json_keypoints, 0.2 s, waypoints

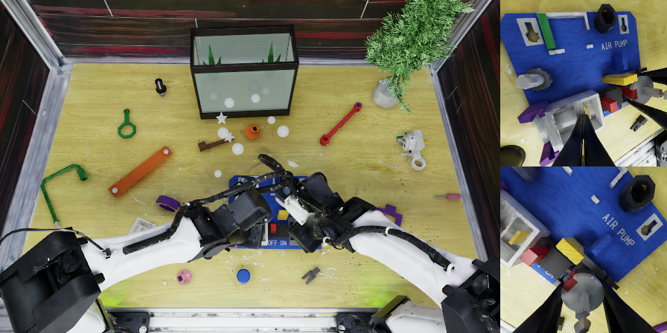R 218 -140 38, 19 19 -96, 70 -71 0, 52. L 214 -21 48, 26 -37 -89, -26 -92 30, 0. Camera 4 -5 857, 42 -1 -91, 0 -100 1
{"right": {"points": [195.7, -162.6, 153.3, 193.1, -114.8, 37.6, 243.5, -165.8, 37.6]}, "left": {"points": [183.0, 23.3, 155.6, 211.9, -30.0, 51.5, 217.0, -11.6, 45.4]}}

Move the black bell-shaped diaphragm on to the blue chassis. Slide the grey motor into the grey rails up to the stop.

{"right": {"points": [197.9, -152.8, 156.3, 197.4, -100.0, 43.4, 245.7, -147.0, 41.3]}, "left": {"points": [178.0, 30.9, 136.3, 200.6, -15.6, 27.6, 205.4, 3.1, 22.4]}}
